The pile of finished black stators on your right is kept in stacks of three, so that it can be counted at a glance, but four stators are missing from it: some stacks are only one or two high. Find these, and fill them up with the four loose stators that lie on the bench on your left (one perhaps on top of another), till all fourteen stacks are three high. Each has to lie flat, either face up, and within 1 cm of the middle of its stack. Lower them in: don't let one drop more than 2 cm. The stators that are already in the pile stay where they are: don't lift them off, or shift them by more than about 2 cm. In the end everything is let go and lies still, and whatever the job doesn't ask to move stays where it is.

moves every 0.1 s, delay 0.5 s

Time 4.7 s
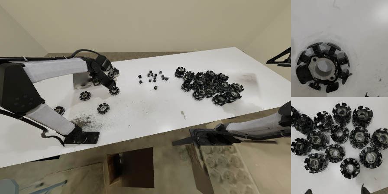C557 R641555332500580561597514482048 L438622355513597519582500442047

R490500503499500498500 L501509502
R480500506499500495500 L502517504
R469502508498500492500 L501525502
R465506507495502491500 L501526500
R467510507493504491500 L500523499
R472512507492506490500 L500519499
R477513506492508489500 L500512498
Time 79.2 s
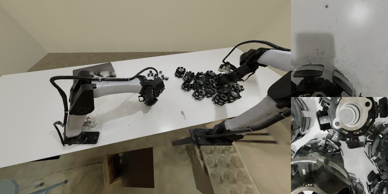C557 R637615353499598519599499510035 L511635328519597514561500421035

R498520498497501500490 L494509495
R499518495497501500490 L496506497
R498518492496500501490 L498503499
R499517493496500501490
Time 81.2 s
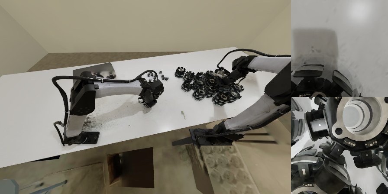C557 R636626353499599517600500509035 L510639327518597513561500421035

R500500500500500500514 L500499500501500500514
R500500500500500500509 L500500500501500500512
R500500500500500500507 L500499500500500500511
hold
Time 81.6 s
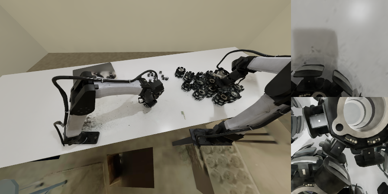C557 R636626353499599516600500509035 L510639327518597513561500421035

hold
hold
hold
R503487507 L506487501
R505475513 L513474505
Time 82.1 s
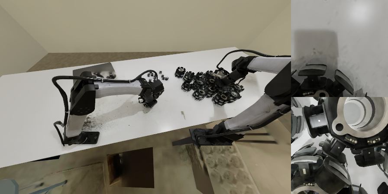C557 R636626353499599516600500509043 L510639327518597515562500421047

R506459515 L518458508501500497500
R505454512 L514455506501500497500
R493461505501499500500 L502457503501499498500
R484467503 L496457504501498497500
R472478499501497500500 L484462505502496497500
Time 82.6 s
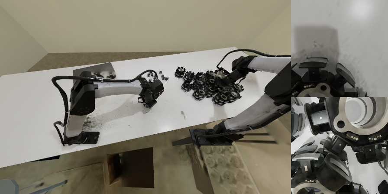C557 R636624353498599515600500509043 L509637327515598513562501421047

R466481497503497499500 L477459506503495495500
R463486494503497499500 L467462508504493494500
R461495489501497499500 L460471511504492496500
R462501489500497500500 L457481512503491497500
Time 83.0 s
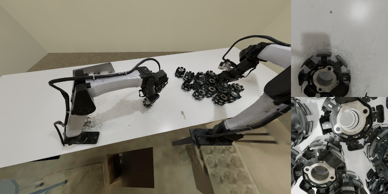C557 R636611355498599514600501510043 L511623327515598513562501421047

R462502490500497500500 L456487511503491498500
R463501490500497499500 L456487510503490497500
R463500490501497499500 L456486510504490497500
R464501490501496499500 L457485510504490497500
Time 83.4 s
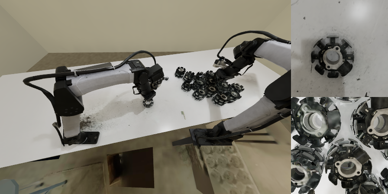C557 R623607354497599516599501516043 L504613326517597515564500423047

R465501490501496499500 L457486510504490497500
R464502491500496499500 L457488510504490497500
R464502491500496499500 L456488509504490497500
R464502491501496499500 L456489509503490498500
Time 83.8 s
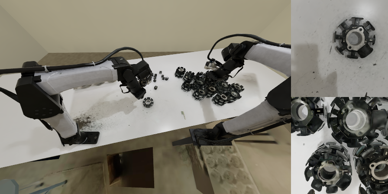C557 R609608351495599515597502523043 L489610328517597518570501429047

R465502490501496499500 L457489509503490498500
R465501490501495499500 L457490508503491498500
R465501491501495499500 L456490507504492498500
R465502492501495499500 L456490506504493498500
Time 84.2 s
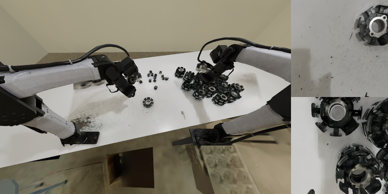C557 R595609348494599514595502532043 L475606329517596522577501436047

R465503492501495499500 L457490506503493498500
R465504492500495499500 L457491506502494499500
R465505492500495498500 L457492504502495499500
R464507493500495498500 L459493503501497499500
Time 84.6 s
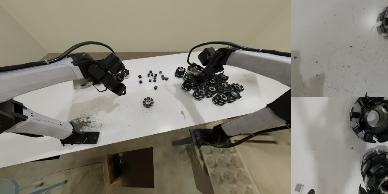C557 R581610345492599514592501540043 L461603331517595526583500445047

R463507496500495498500 L462493502501498499500
R462505498500496499500 L469495501
R461502500501496499500 L475497500
R460501500502496499500 L486499499
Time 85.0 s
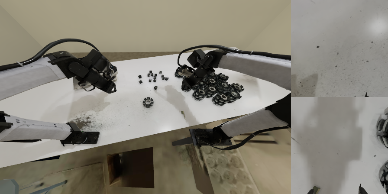C557 R567610341491599514587501549043 L447600333515594531589501454047

R460502499502495499500 L494500499
R460503499502496500500 L498501498
R460503500501496500500 L498501498
R460503500501496500500 L498501499
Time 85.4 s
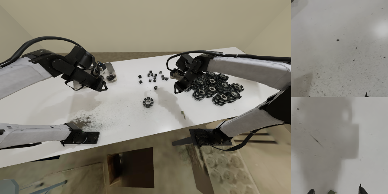C557 R554613337491599512582501557043 L434597334514593534591501459047

R460503499501496499500 L497501499
R460504497501496499500 L498501499
R460504497501496499500
R462505496501497498500
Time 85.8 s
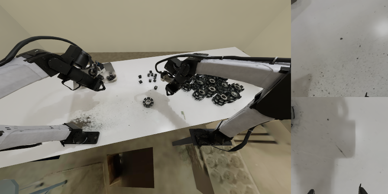C557 R541614334490599511577501563043 L432597334514593533590501457047

R462507496501497498500
R465511496
R470513497501499498500
R477512498
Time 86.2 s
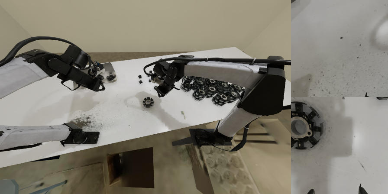C557 R526615332488599511573501569043 L432597334515593533590501456047

R482511499
R486510500
R488510501
R489510502
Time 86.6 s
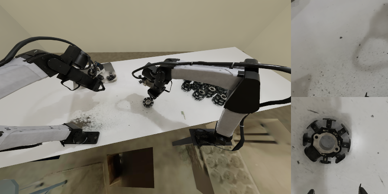C557 R513617329487599510569501573043 L432597334516593532590500456047

R490508503
R491508503
R492508504
R492509503
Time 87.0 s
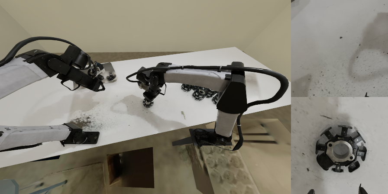C557 R508620327488599510568501573043 L432597334516593532590500456047

R493508503
R495507503
R496505504
R497505505
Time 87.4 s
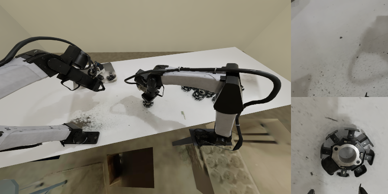C557 R506622326489599510569501573043 L432597334516593532590500456047

R497505505
R497504505
R497504505
R498503504
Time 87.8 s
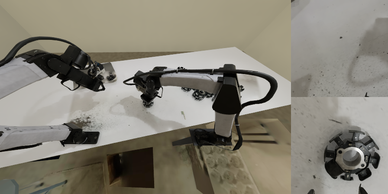C557 R504624325488599510569501573043 L432597334516593532590500456047

R499501503
R499500502
hold
hold
hold
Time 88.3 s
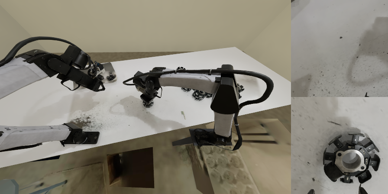C557 R504625326489599511569500572043 L432597334516593532590500456047

hold
R496510501500499500505
R493519501500499500505
R496519500
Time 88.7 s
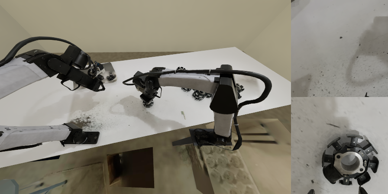C557 R504625326489599511569499572043 L432597334516593532590500456047

R500520498
R502519497
R504519496
R508517494498500496500
R509513495498500497500
R508509495498500497500
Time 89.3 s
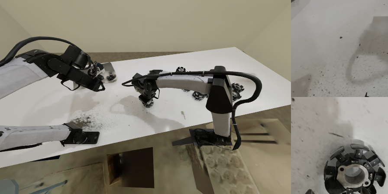C557 R500629327487598512569500572047 L432597334516593532590500456047

R508508495498500497500
R508507496498500497500
R508507496498500497500
R507510496498500498500
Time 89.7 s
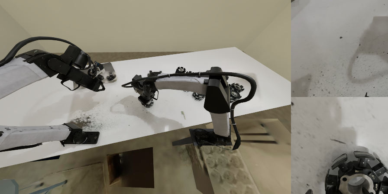C557 R499632328487598513569500573047 L432597334516593532590500456047

R505511497
R503511499
R500508500
R501509500
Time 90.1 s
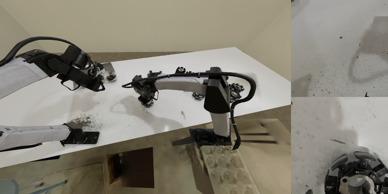C557 R500633328487598513569500573047 L432597334516593532590500456047

R500510500
R501510500
R501507499
R501504499
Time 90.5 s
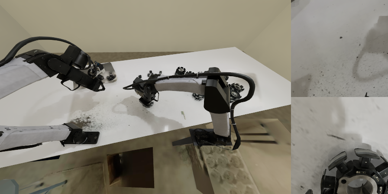C557 R501636327489599512569499573047 L432597334516593532590500456047

R500502500
R500502500
hold
hold
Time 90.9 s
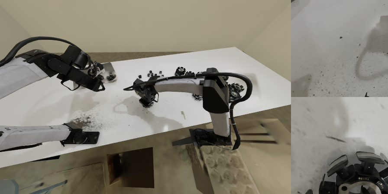C557 R501638327489599512569499573047 L432597334516593532590500456047

hold
hold
hold
R500501500499500500460
R500501500499500500460
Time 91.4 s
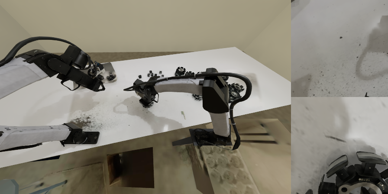C557 R501638327489599512569499573047 L432597334515593532590500456047

R500500500500500499467
R500500500500500499467
R500500500500500500467
hold
hold
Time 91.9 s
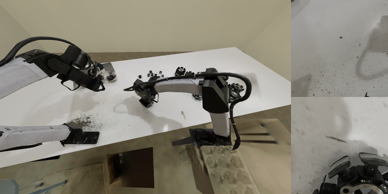C557 R501639327488599512569500573034 L432597334515593532590500456047

R494488504
R488475508
R496461511
R504448515503500505490
R513437517504502506490
R519424521505504508490
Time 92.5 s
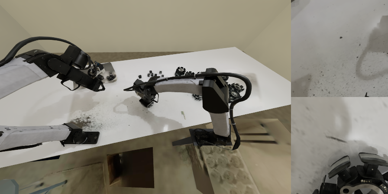C557 R501639327489599511569499573034 L432597334515593532590500456047

R508429520507503511490
R507430520509503512490
R514435517508504510490
R525440517506506508490
